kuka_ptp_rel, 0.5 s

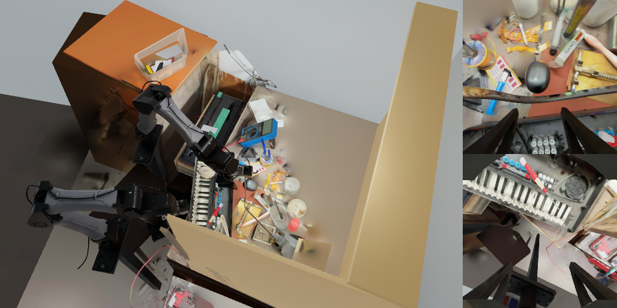R joints 14 66 57 -67 -3 -15, 213 -161 239, 21 12 -97, 50 -87 0, 92. L joints -25 108 70 -24 -14 -19, 422 90 150, 51 5 -86, -3 -100 -7, 67. Camera 504 -511 1355, -9 51 -86, 99 17 0

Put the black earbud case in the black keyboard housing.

R: GRIP(92.0)
L: PTP_REL {A1 0.57, A2 1.26, A3 0.38, A4 0.74, A5 0.42, A6 0.52}
L: GRIP(68.3)
